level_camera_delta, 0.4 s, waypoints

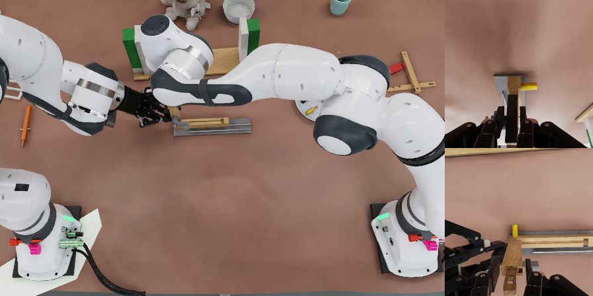R -162 1093 637, 0 100 0, 100 0 4, 36. L -192 1150 635, 70 71 2, -3 0 100, 23. Camera 1232, -1 91 41, 100 1 0

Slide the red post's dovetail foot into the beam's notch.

R505429500499500500500 L445451507506516508501
